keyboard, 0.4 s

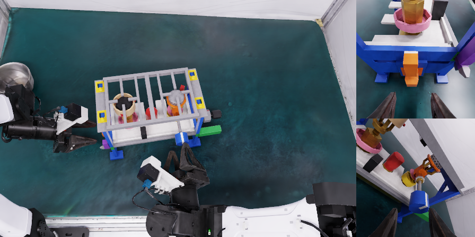R 31 597 206, -10 13 99, 66 -73 17, 45. L -205 673 283, 85 51 14, 17 -2 -98, 44. Camera 724, 4 90 44, 100 -5 0

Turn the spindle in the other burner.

R> r1 w1 x1
